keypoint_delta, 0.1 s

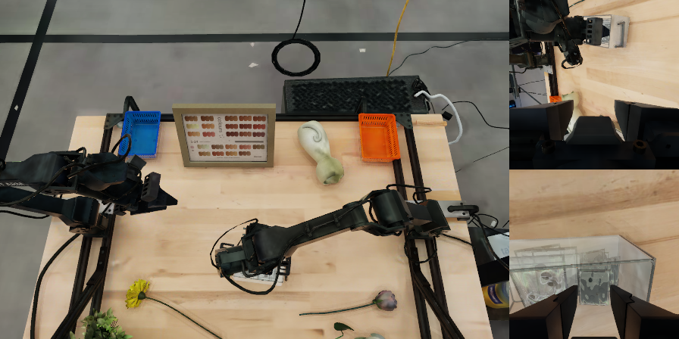R -26 993 164, -18 98 4, -98 -18 12, 29. L -211 792 265, 75 66 -4, -66 75 3, 45. Camera 1047, -1 91 40, 100 1 0

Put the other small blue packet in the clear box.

R501504500472495504528506496 L500500500497503500503497500
